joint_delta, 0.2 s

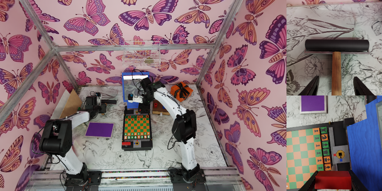R joints 29 121 118 -74 -22 -53, 373 -30 173, 1 44 -90, 99 -10 -3, 47. L joints -5 103 58 0 -1 0, 462 269 73, 70 -5 -71, -7 -100 0, 57. Camera -93 -46 888, 63 -1 -78, -2 -100 -1

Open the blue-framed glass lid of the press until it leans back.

R490388395592538649489 L500500500500500500501
